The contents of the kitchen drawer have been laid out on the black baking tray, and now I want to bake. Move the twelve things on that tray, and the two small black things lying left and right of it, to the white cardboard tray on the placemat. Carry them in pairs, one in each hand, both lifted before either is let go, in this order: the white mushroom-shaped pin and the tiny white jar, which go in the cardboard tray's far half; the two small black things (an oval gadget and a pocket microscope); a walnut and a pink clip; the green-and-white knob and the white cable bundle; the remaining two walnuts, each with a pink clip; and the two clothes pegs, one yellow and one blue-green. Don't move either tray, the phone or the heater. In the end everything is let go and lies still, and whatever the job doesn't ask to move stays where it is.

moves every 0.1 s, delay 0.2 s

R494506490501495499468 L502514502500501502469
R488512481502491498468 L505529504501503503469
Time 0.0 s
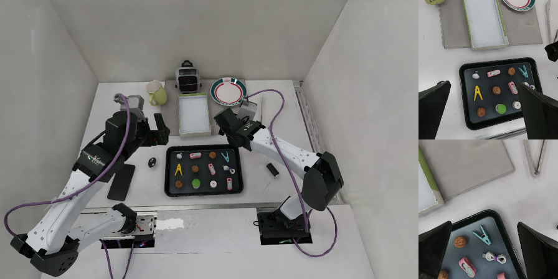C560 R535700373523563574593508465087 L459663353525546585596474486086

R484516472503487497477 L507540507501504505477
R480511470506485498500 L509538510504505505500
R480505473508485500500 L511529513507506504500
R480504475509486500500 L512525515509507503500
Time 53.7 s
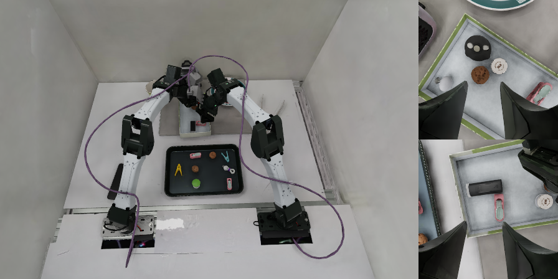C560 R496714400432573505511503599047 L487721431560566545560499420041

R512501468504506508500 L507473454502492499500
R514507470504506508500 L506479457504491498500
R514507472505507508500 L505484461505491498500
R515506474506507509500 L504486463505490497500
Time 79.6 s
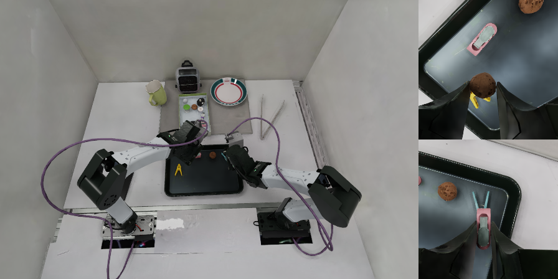C560 R528726357477557579595496531017 L483727355527589536578501438031

R459473552507474508490 L500485510501511498490
R460476549507474507490 L500487509501511498490
R461478548507475506490 L499490508501511498490
R462478548507476506490 L499492508500511499490
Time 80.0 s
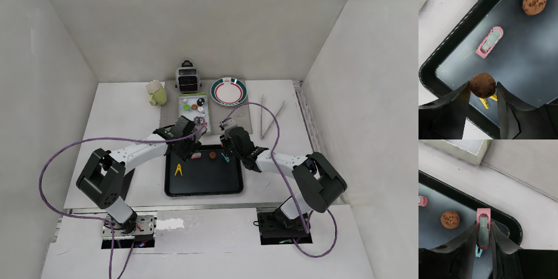C560 R521724373459557571586498551017 L481725359531589534573501432031

R462478547507476506490 L500492509500511499490
R462479546506476506490 L498491513500514499490
R463482543505476505490 L496490516500517498490
R463485540504476504490 L492489524500522498490
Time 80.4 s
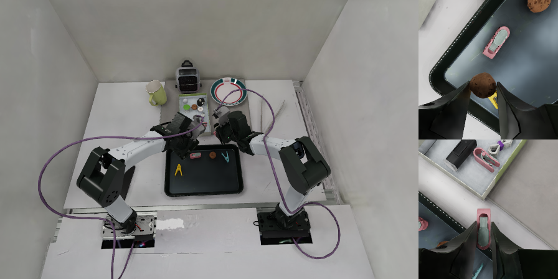C560 R513722387445555563575500566017 L479725361533589532568501427031

R464487538503477503490 L490488530500528498490
R464489536502477503490 L493488535500532498490
R465489535502477503490 L496489535499535498490
R467491534501477502490 L502490532499536498490
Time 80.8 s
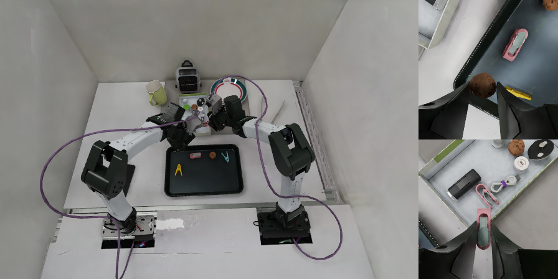C560 R505721399434552554563500578017 L476724369537589528559501419031

R468492533501477502490 L506490529498537498490
R469493532500480502490 L509490527497536498490
R469496530500483502490 L512490526497535498490
R473500524499488501490 L513493525496526498490
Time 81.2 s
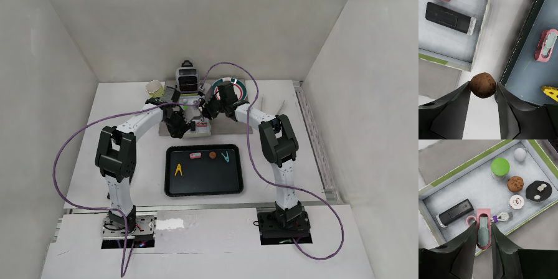C560 R495719413424551540545499589017 L474723386543589516531502405031

R477503519498491501490 L512497523495517498490
R485503508498494501490 L509497508494510497490
R488511504498495502490 L506507500494506497490
R489516502499496502490 L503512492494504497490
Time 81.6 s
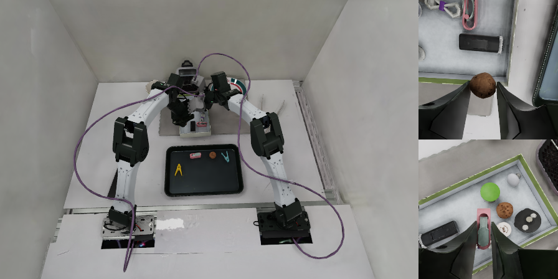C560 R488720423420551533537499593017 L477723400545589508509504401031

R488517505501496503490 L505515496495503497490
R488516505502496503490 L505518497496503497490
R490510505503497504490 L505518497497503497490
R489502506505497505490 L505514497498502496490
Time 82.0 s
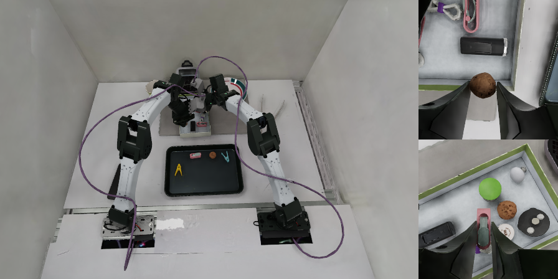C560 R487727423421554529536503593017 L477727401545589504507500400031

R489498506506497505490 L505510496498502496490
R490502504504497505490 L506509496498502496490
R492507502503497504490 L506508496498502496490
R493510501502497503490 L505510495498502496490
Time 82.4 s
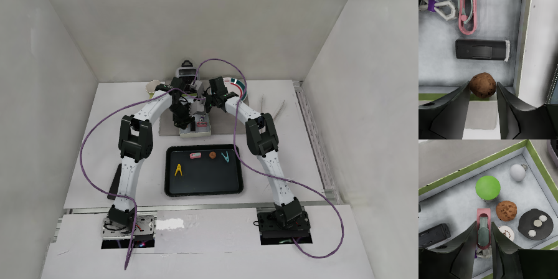C560 R487730425421553530536501593017 L477732401545590503507500400031

R492511500502497503490 L505511493497502496490
R492508500502497503490 L505508494497502496490
R492504500502497503490 L506504495498502496490
R492501501502497503490 L505501495498502496490
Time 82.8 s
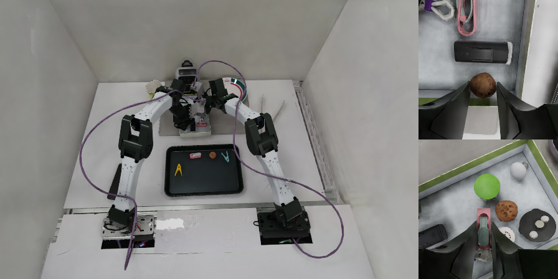C560 R487732425421553530536501593017 L477735401545589503507500400031

R492500501502497504490 L505501494498502496490
R493500501502497503490 L505500493497502497490
R492499501503497504490 L505499493497502497490
R493499501502497503490 L504498494497502497490
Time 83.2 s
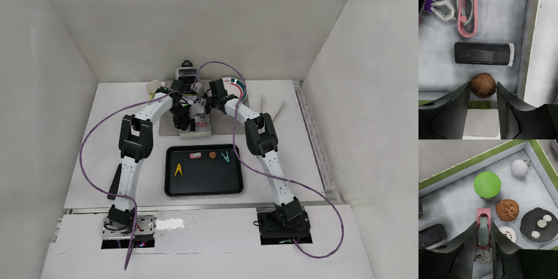C560 R487733425421553530536501593017 L478736401545589503507501400031

R495498501502498502490 L503499495498501498490
R498499500 L501499495
R498497501 L500499497
R499496501 L499500497
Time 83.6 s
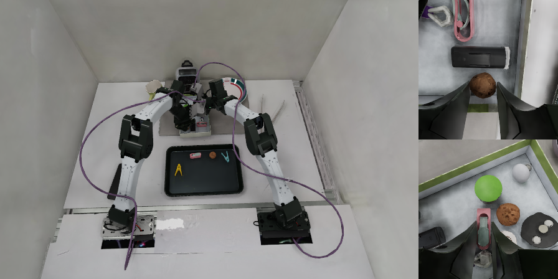C560 R485734425419551529535501594017 L479736401547588502505499400031

R500497501 L499500498
R500497501
R500497501
R500497501
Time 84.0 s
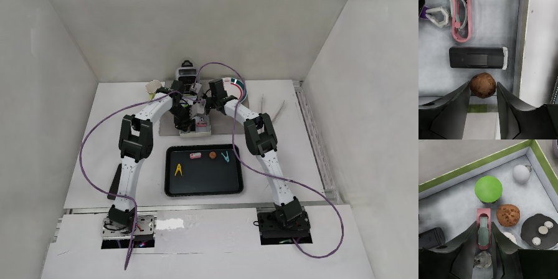C560 R485734425419550529534500594017 L479736400548588501505498400031

R500497501
R500497501
R500497501
R500498501
R500498500
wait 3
R500499500500500500514 L500499500500500500514
R500499500500500500510 L500499500500500500510
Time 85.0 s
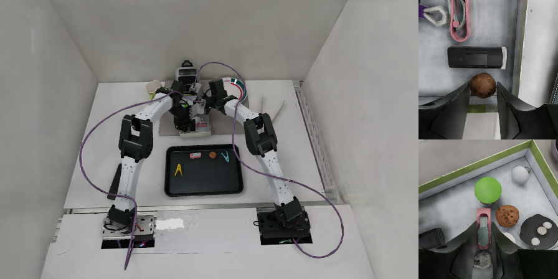C560 R485733425419550529534500594017 L479736400548588500505498400031

R500499500500500500509 L500499500500500500509
hold
hold
hold
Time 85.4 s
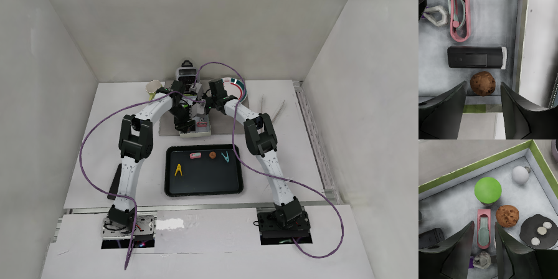C560 R485733425419550529534500594027 L479736400548588500505498400041

R500488500 L500484500
R500475500 L500470501
R500462497 L501455499501500498500
R501451493 L502446498503499495500
R502446485500501500500 L503450486501498491500
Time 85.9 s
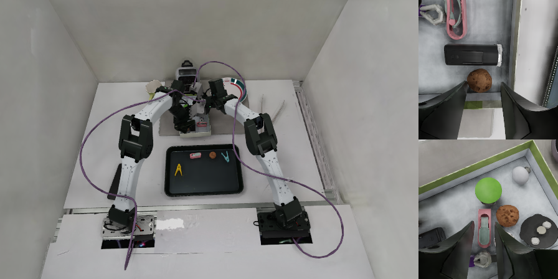C560 R485732425419551529534501594027 L479733399547588499505496400041

R502438479 L504448477501497486500
R505444470502503500500 L509457468503496482500
R509460460501503499500 L514469463504495480500
R514482455499504499500 L520484465505495479500
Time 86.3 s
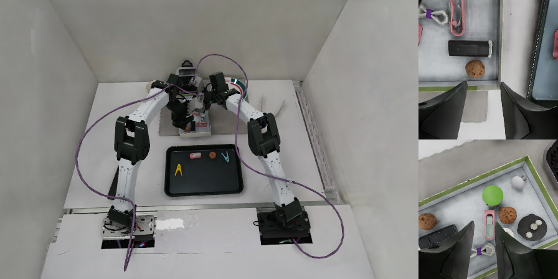C560 R486720422419550529534500594027 L478722394552586499506496400041

R516494459500505499500 L525493471507495478500
R517500463501506500500 L529498475508495478500
R517500465502506500500 L531499475509496478500
R515496466504506501500 L532498477510496477500
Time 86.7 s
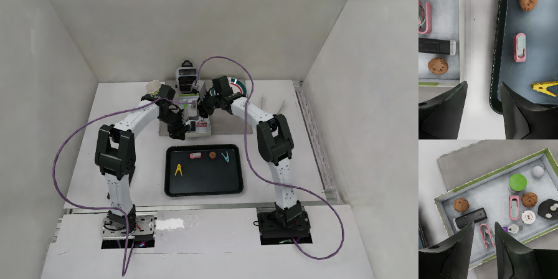C560 R490715407420554528534502594027 L478720379563578502512493401041

R514493466505505502500 L532498478511496476500
R514493466505505502500 L529504484511496476500
R515495466505505502500 L527509490511496476500
R516498465504506502500 L524501502511497481500
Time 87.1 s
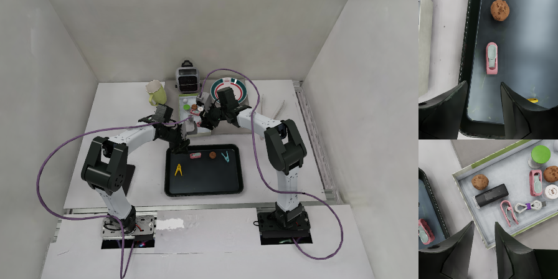C560 R496717394422555529537503593027 L482726365573567507517492402041

R516500464503506501500 L520491511510499486500
R516502464503506501500 L519480517510501489500
R516502466503506501500 L515480514509501492500
R511501478503505501500 L513485509506502494500
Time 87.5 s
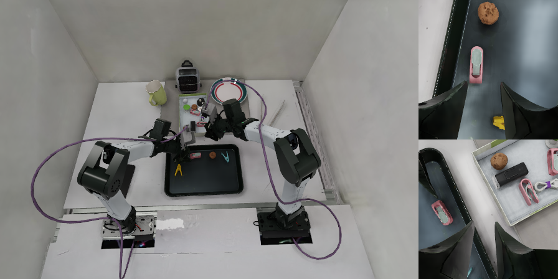C560 R502719381423555532539502592027 L485732361580558513520493402041

R511503481502505501500 L511487507505502495500
R509505484502505501500 L509489506504502496500
R511510479501505501500 L507491505503501497500
R508507484501504501500 L504493504503500498500
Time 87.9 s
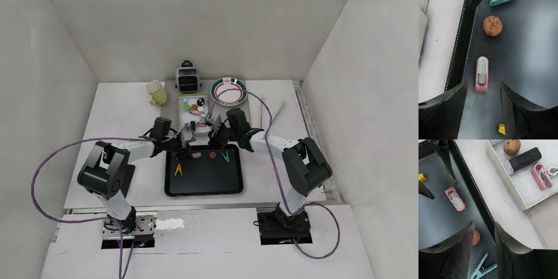C560 R505720372424555534541500591027 L487730363583554515520496402041

R505506490502504501500 L502495504
R504506495502504501500 L501496503
R504509494502504501500 L500498502
R504509494501504501500 L500498501
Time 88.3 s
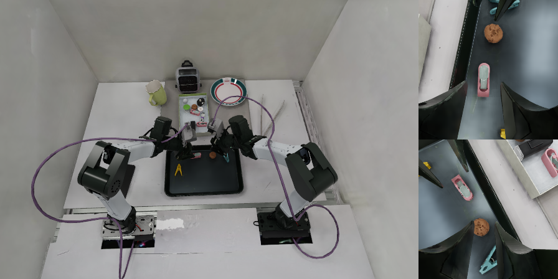C560 R507722367424555535542501591027 L489728364584552515519498402041

R504507495502504501500
R503505496502503501500
R503505496502503501500
R503505496501503501500
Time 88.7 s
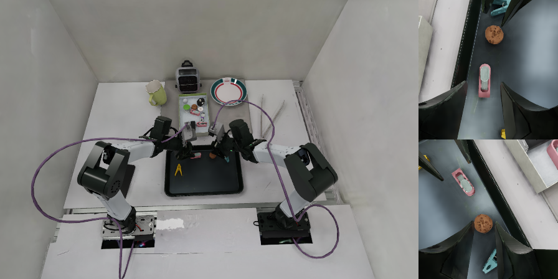C560 R508726365425556535543501590027 L489728364584551516519499402041

R503504496501503501500 L499502500
R503502498501503501500 L499502500
R502501498501503501500 L499502500
R502500499501503501500
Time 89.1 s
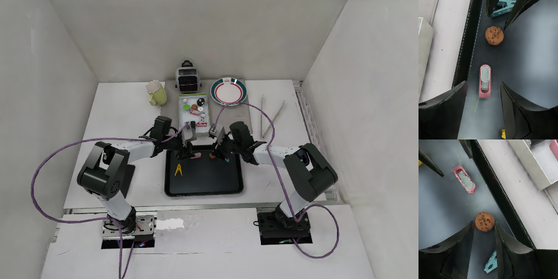C560 R509727364425556535543500590027 L489727364584551516519499402041

R502500499501503501500 L499502500
R502501498501503501500
R502500499 L499502500
hold
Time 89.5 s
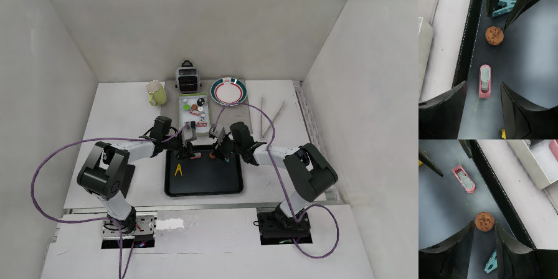C560 R509727364425555536544500590027 L489727364584551516519499402041

R500499501
hold
hold
hold
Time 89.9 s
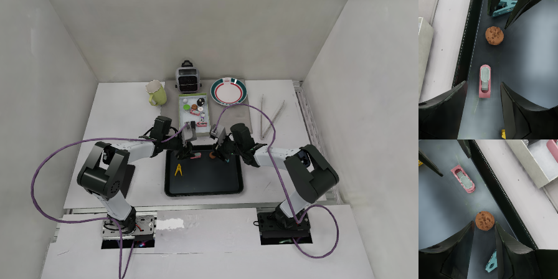C560 R509727364425554538545500589027 L489727364584551516519499402041

hold
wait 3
R500501499500500499524 L499502500
R500502500500500499524 L500502499
R500502500500500499517 L500503499
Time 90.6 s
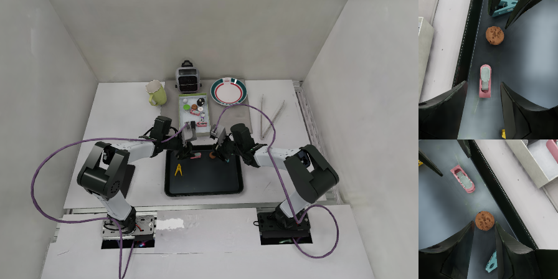C560 R509727364425554539546500589030 L489727364584551516519499402041

R500503501 L500504499
R499510501 L502510500
R498516502 L503516500
R497519502 L504519500
R497522502 L504521499
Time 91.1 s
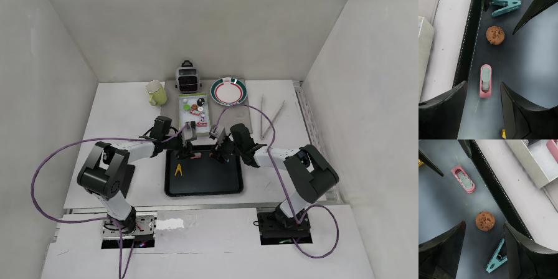C560 R509727364425554539546499589050 L489728365584551516519500402041

R497519502 L503519498
R497515503 L502518497
R497514503 L501518495
R497515502 L501519495
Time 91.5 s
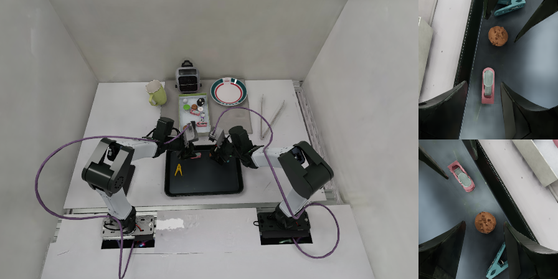C560 R508731364426555538545499589050 L490731366584551516519500402041

R497516502 L500519494
R498514501 L500517494
R499511501 L499514494
R500508501 L499511494
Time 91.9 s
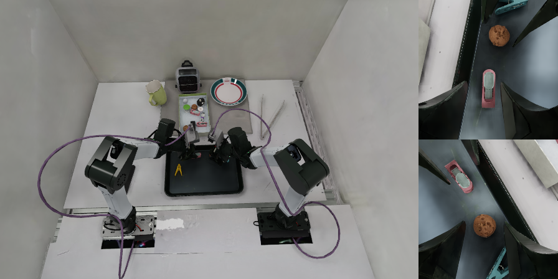C560 R508734364425554539545499589050 L491734366584551517519501402041

R500507500 L498510494
R500508500 L498511494
R500508499 L498511493497500501500
R500506499 L498510494497500501500
